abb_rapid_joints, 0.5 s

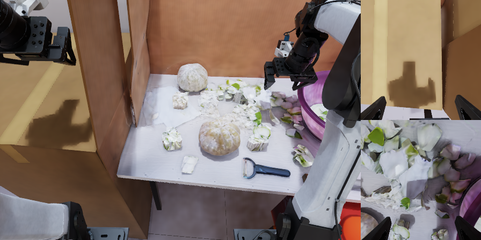R joints -11 116 104 -68 -3 -11, 423 -307 134, 17 2 -99, -1 -100 -2, 87. L joints 12 77 99 -83 6 11, 279 272 323, 48 0 -88, 0 -100 -1, 95. Camera -83 -1 568, 64 1 -76, 1 -100 0
T_ROB_R: MoveAbsJ [-11.4,116.3,103.6,-67.8,-2.8,-10.6], vmax, fine, tool0;
T_ROB_R: g_MoveTo 87.4;
T_ROB_L: MoveAbsJ [12.1,77.1,98.5,-83.4,5.7,10.6], vmax, fine, tool0;
T_ROB_L: g_MoveTo 94.6;

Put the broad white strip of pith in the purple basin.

T_ROB_R: MoveAbsJ [-6.8,115.5,92.8,-53.2,-0.4,-0.9], vmax, fine, tool0;
T_ROB_R: g_MoveTo 88.3;
